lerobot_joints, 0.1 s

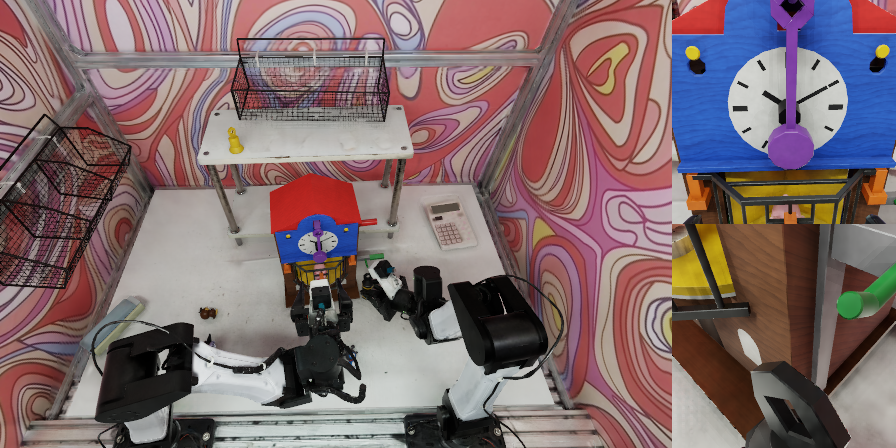R joints 9 99 21 45 -40 -19, 323 -145 51, 54 74 -40, 79 -61 -6, 28. L joints -79 104 51 58 -83 3, 235 -28 224, 100 9 0, 9 -100 1, 66. Camera -123 -58 873, 63 -1 -78, -2 -100 -1
{"right_j1.pos": 9.3, "right_j2.pos": 99.2, "right_j3.pos": 21.3, "right_j4.pos": 44.7, "right_j5.pos": -40.4, "right_j6.pos": -19.0, "right_grip.pos": 33, "left_j1.pos": -79.3, "left_j2.pos": 104.3, "left_j3.pos": 50.7, "left_j4.pos": 57.7, "left_j5.pos": -83.2, "left_j6.pos": 3.1, "left_grip.pos": 77}

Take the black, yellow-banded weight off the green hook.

{"right_j1.pos": 9.2, "right_j2.pos": 98.2, "right_j3.pos": 21.7, "right_j4.pos": 49.0, "right_j5.pos": -40.8, "right_j6.pos": -19.4, "right_grip.pos": 0, "left_j1.pos": -79.3, "left_j2.pos": 104.3, "left_j3.pos": 50.7, "left_j4.pos": 57.7, "left_j5.pos": -83.2, "left_j6.pos": 3.1, "left_grip.pos": 76}
